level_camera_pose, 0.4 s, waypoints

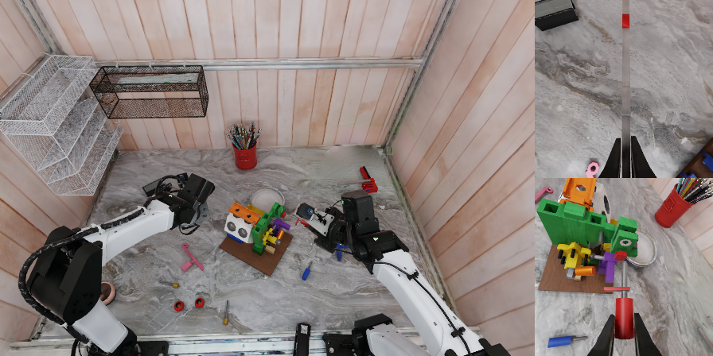R 114 686 396, -54 63 55, 47 -32 82, 16. L -240 765 484, -16 82 54, 96 -1 29, 8. Camera 858, 0 77 63, 100 1 0
R528672349446563555547468582016 L440691371484582554596499529008

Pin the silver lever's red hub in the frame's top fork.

R528672349446563555547468582000 L460661347512571569599493490000
